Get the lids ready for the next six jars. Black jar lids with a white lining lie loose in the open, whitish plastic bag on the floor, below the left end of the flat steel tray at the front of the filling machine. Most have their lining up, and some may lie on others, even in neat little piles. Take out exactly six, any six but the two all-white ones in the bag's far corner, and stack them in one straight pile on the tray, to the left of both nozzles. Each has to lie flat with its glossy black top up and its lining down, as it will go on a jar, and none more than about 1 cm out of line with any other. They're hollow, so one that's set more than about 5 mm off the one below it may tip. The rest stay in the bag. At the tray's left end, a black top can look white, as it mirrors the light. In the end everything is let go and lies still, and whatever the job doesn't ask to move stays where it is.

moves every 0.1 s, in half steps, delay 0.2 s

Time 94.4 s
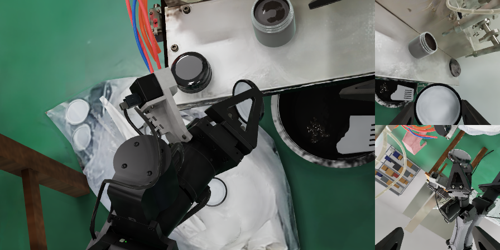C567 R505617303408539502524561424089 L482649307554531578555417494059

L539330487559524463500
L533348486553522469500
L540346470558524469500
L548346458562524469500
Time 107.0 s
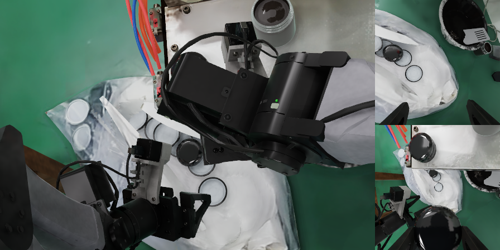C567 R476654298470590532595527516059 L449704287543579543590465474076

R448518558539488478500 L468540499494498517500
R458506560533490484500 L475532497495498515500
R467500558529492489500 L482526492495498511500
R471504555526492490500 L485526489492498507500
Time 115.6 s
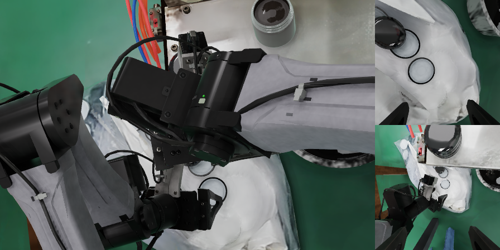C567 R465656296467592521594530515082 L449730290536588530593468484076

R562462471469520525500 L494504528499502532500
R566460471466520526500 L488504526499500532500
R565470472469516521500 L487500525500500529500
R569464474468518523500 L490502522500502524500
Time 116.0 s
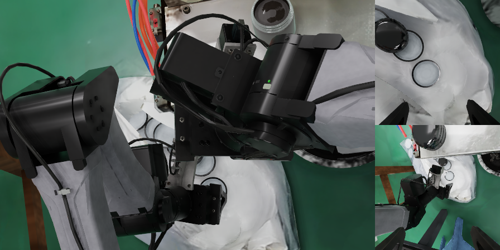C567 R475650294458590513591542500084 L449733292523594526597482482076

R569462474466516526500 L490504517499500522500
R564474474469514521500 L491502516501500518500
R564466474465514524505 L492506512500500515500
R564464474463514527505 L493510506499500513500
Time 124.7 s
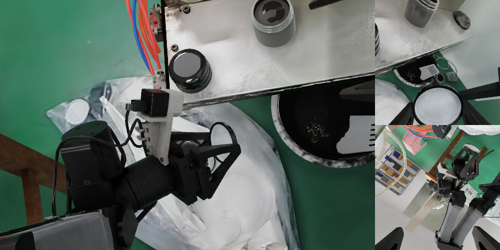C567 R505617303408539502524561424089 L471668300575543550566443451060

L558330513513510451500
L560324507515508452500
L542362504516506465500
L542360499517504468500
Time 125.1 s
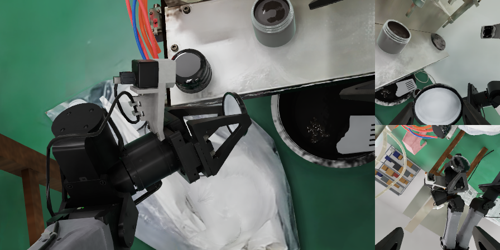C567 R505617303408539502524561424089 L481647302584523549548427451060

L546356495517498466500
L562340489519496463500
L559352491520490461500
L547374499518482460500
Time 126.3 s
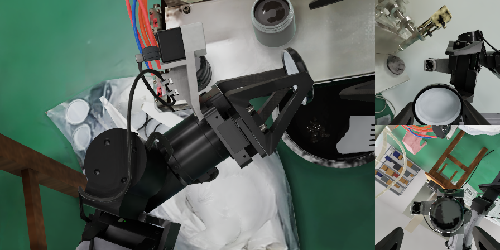C567 R505617303408539502524561424089 L499622301585496552526417450060

L497458501518498495500
L498460499516498494500
L498466499512498497500
L499478497508500497500
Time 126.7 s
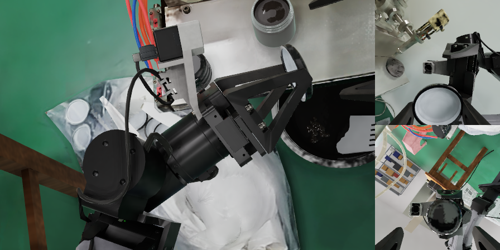C567 R505617303408539502524561424089 L498619301584493553526419448060

L499486497
L499496497
hold
hold
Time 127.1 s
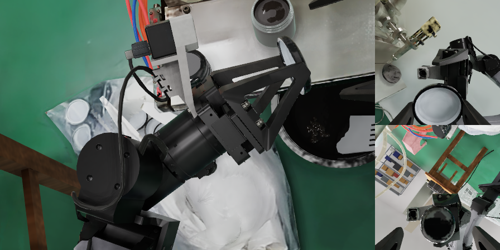C567 R505617303408539502524561424089 L498616301584489553525420445060

hold
L500504500
L500504500
R495498498 L500504500
R489496495501500498500 L500504500
R479496493 L501504498
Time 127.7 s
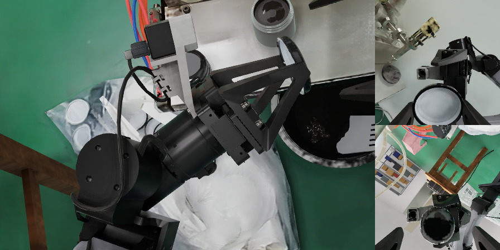C567 R505617303408539502524561424089 L498616301584489553525421444060

R473496492503498497500 L500504500
R473496497
R477496503
R480498504 L503504499
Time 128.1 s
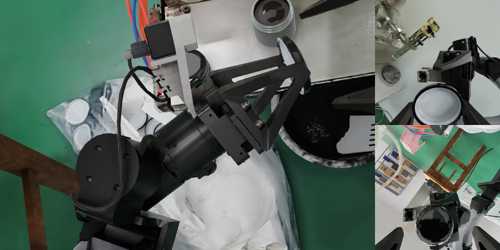C567 R503617301408540501525560424089 L498616301584489553525421444060

R479496504 L503504499
R480494504505502498500
R480494504505502498500
R482496505505502498500
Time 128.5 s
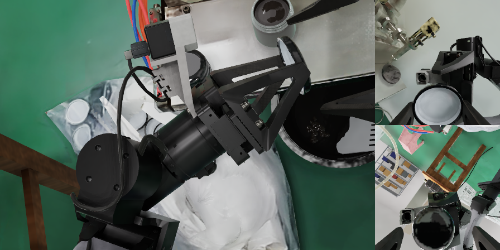C567 R499617300409541501526559424089 L498616301584489553525421444060

R488496508506502501500
R491496509506502501500
R494496508506502501500
R494494508506502501500
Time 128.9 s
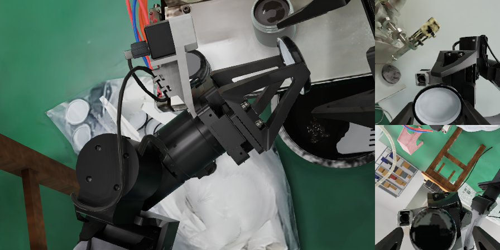C567 R498617299409542501526558423089 L498616301584489553525421444060

R495494506506500501500
R495496506506500501500
R496496505506500501500
R496496505
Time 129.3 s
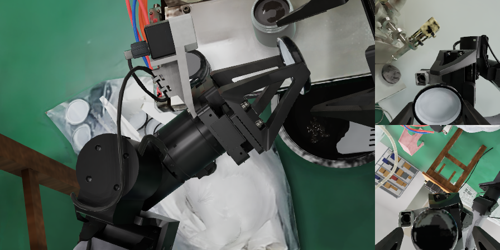C567 R498617300409542502526559423089 L498616301584489553525421444060

hold
hold
hold
hold
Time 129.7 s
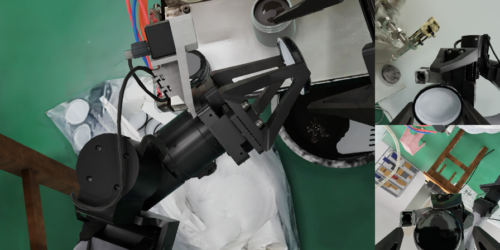C567 R497616300409542503526561425089 L498616301584489553525421445060

hold
R501500498500500500494
R501500498500500500494
R501500498500500500488
R500502500500500500488
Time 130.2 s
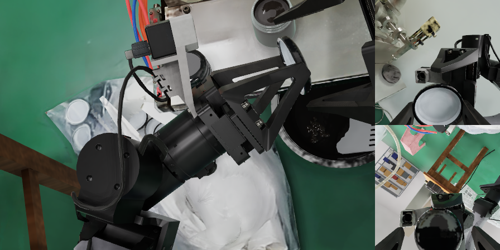C567 R497616300409542503525561425084 L498616301584489553525420445060

R500502500500500500488
R500502500500500500488
R500502500500500500488
R500502500500500500488
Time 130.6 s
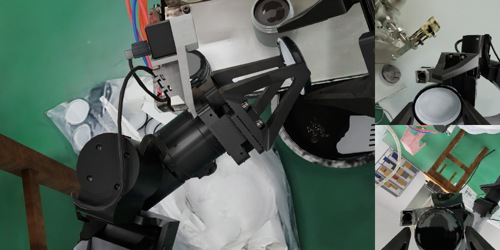C567 R497616300409542503525561425068 L498616301584489553525420445060

R500500500500500500488
R500500500500500500488
R500500500500500500494
R500500500500500500494
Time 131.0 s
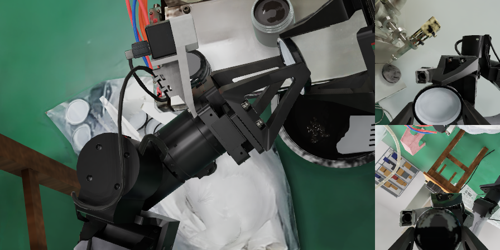C567 R497616300409542503525561425059 L498616301584489553525420445060

R500500500500500500494 L500500500500500500528
R500500500500500500504 L500500500500500500528
L500500500500500500517
hold
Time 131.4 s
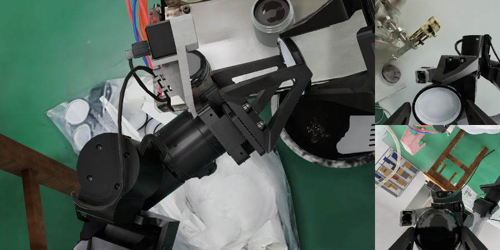C567 R497616300409542503525561425059 L498616301584489553525420445078

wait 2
R507500503 L493500497
R515500507 L484498493
R516502507507496494500 L470498484503500503500
R516502503514490489500 L454496479506500505500
R513500501522484481500 L455504478518504515500
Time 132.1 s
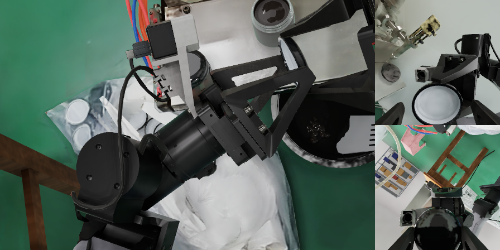C567 R498617301409542504526562425059 L498616301585490552525420445087

R513496506532482477500 L468522479524510524500
R513500506537482473500 L480542482529514533500
R514506504538480469500 L485550484534516537500
R509512500540480465500 L489564491536516541500
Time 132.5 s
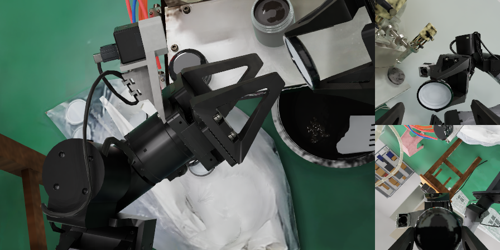C567 R499617302412548504534567434059 L491614300585490551528427438087

R508514501540480465500 L490572493537514543500
R505516502541480464500 L489580495539514544500
R506516507541482464500 L486584496541512545500
R501516507541484464500 L484594497539510544500
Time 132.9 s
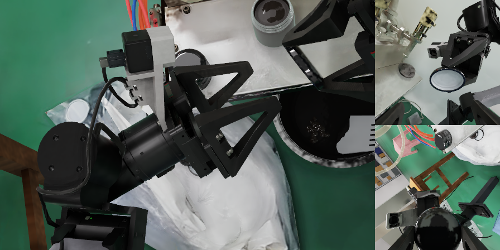C567 R499619301421561506552572454059 L489624299590500544537446424087

R500518509540486465500 L484598497538510541500
R503512512532490473500 L487578494531508534500
R502510516531490475500 L483582490527506532500
R499508517533490475500 L480586486527506532500
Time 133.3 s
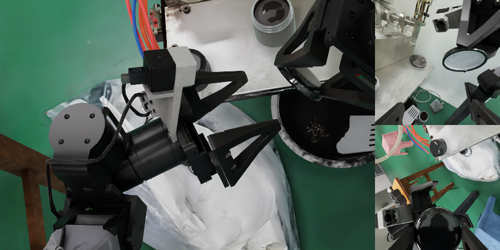C567 R498623300430571510567569472059 L487638300591512541542466416087

R493508515532490477500 L478592486524506530500
R489510515534490478500 L477602479519506531500
R486512520534492478500 L474600475519506531500
R485518519534492478500 L470604473518504532500
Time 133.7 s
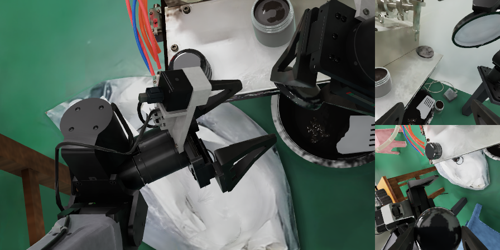C567 R497625299437577514575564485059 L484648301589520541544483412087

R493516521527496484500 L478576477513504524500
R491524520526496481500 L474576475513502524500
R487528518527496479500 L469582475514502526500
R479532512530492476500 L462598472511500529500
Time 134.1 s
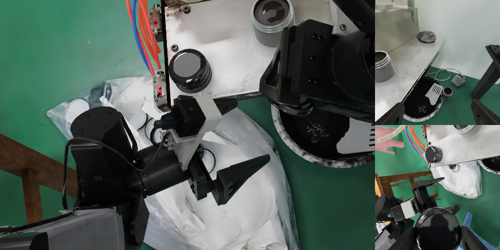C567 R495627298442579520580559496059 L481660299587527540543496410087

R485526518524496480500 L471576476509500524500
R483528519526498481500 L469572475511500525500
R478532521529496480500 L464576473513502525500
R470542513530494476500 L457592469509500528500
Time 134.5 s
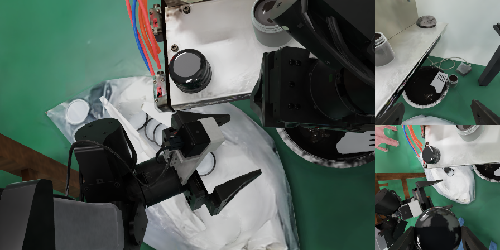C567 R492631297448582525585552506059 L477671297584534542543505410087

R479532517526496481500 L467570472508500521500
R473534521526498481500 L466564474510502522500
R465536524529496480500 L461566474513504525500
R452550518530492476500 L453580472509504528500
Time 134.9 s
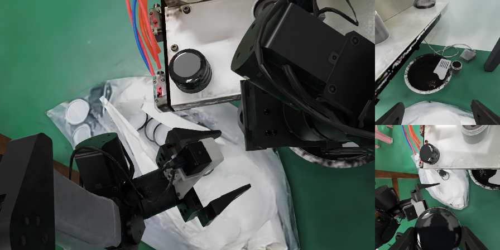C567 R488637296454583530589544514059 L472681295580541543543510410087

R466538517526496481500 L466562478507504523500
R463536527525496483500 L462560483507506523500
R455536537528494482500 L456564480505506524500
R442548540529490476500 L447580476500504524500
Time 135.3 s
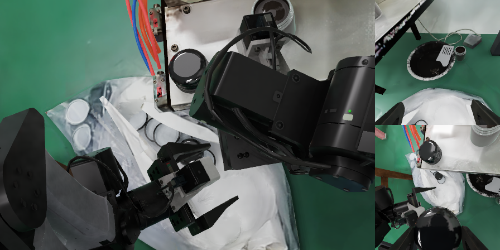C567 R482644295460585535591534523059 L465691293576548545541519411087

R452530533525492483500 L465562471496504518500
R457504537524494491500 L468562470494506519500
R461488544524496495500 L461562474493508521500
R459492547523494493500 L449576477489506524500
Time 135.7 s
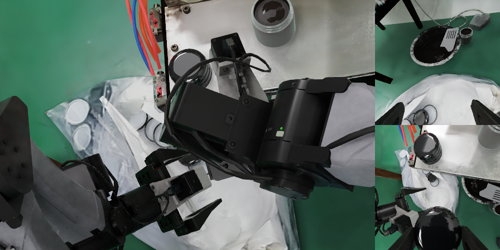C567 R476654297468586539593521530059 L457701294569555547537529412087

R468498541519496491500 L464560473488504517500
R472500538518496490500 L469558475482508516500
R473498540518496490500 L468560483479508517500
R468500542518494490500 L455570493478508521500
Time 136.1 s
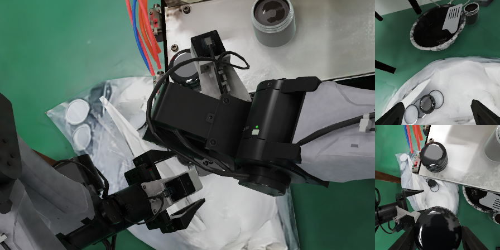C567 R472655300469585543593518533059 L449709296563562547533534412087

R476498538515496491500 L470556480478504514500
R479498541515498491500 L477552483470506513500
R480498544515498491500 L480552495466508513500
R476500548518498490500 L473558516464510517500
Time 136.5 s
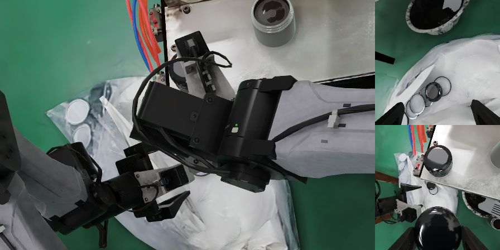C567 R469657302470585544592513537059 L441716301556570544526536410087

R483500543515498491500 L488546497469508510500
R486498546515500491500 L505546489461510509500
R487498549515500491500 L510548492453510507500
R485498552515500491500 L506548511451512511500
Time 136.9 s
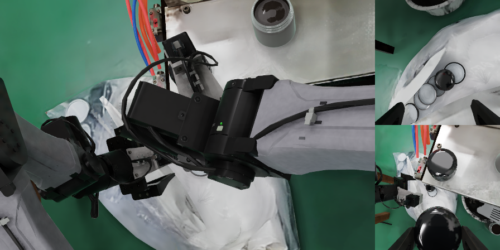C567 R467659304471584546591509540059 L433722311549578538520532408087

R486500551515500491500 L508544510449514512500
R488500547515500491500 L515542487443510509500
R488498545514500493500 L519544467440508506500
R490496542511502494500 L520536446446504502500
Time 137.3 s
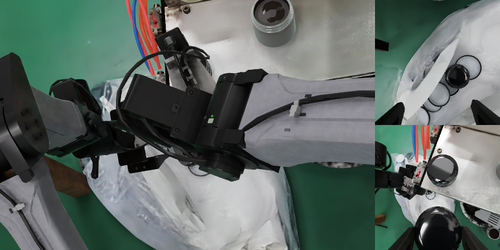C567 R465660307473584547590506542059 L431726325543586527510525404087

R492496542511502494500 L521538435452504500500
R492496542511504496500 L521538430456502500500
R493498541509504495500 L521540439459504499500
R493498539509504495500 L521534444463504499500
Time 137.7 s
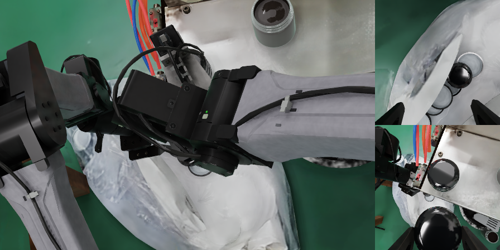C567 R464661309473583548590504543059 L432729326541590515507514401087

R492496536509504495500 L520530446470502499500
R496496533509504495500 L519528443472500498500
R496496533508504497500 L518530445475500497500
R496496533508504497500 L519532447476500496500
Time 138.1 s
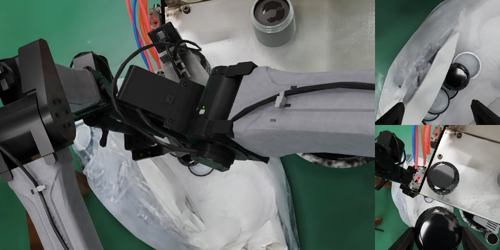C567 R463661310473583548590504543059 L433733325540591509506507400087

R496496533508504497500 L518526451477500496500
R498496530509504495500 L517518453479500497500
R496496529509502495500 L516514455479500497500
R496496529509504495500 L515514456481500498500
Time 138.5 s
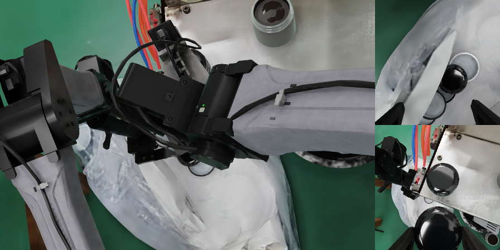C567 R463661311473583549590504543059 L433735324540591507506505400087

R499498526506504496500 L515514456481500498500
R502498516505502498500 L515514456481500498500
R503498508 L513512456482500496500
L510510463484500497500
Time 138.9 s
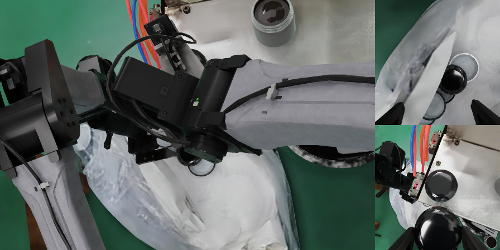C567 R463661314475582551591502542059 L434735324540591506506504400087

L505504474488500497500
L503500484494500499500
L501498494
hold
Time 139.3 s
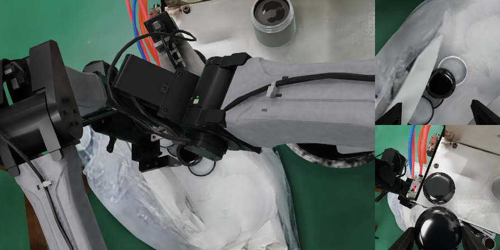C567 R463661315475582552591501542059 L435737319541591499506497400087

hold
R489500524 L503504499
R480498548 L505510498501500503500
R470498567 L508522497503500503500
R470502566 L511528496504500506500
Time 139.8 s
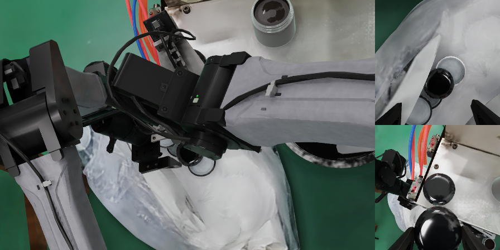C567 R462660318476581553591500542059 L435737319541591499506496400087

R471506549496494500500 L508532501506500505500
R477508522494492499500 L503526508508500506500
R482516505493492501500 L502528514511500505500
R486522496493492501500 L502530514511500505500
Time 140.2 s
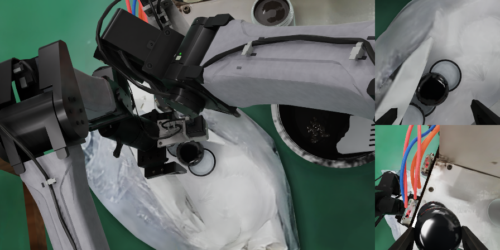C567 R459660329477580555592499539059 L437740316540592497505494400087

R487526494492494503500 L505532513509500504500
R489526495492494503500 L504528511509500504500
R493526492492494503500 L502524516509500504500
R495526491492496503500 L500520520509500504500
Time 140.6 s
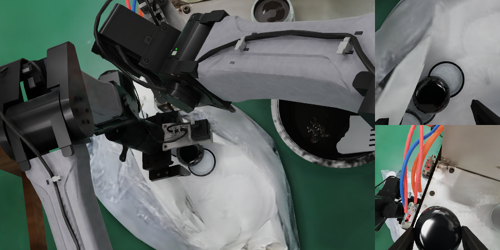C567 R458661330477580555591499541059 L438744316539592497505495400087

R496532489491496500500 L501522518509500504500
R499536488491496500500 L499520522510500502500
R501534487490496498500 L499516526510500502500
R502528486491496500500 L499516526510500502500
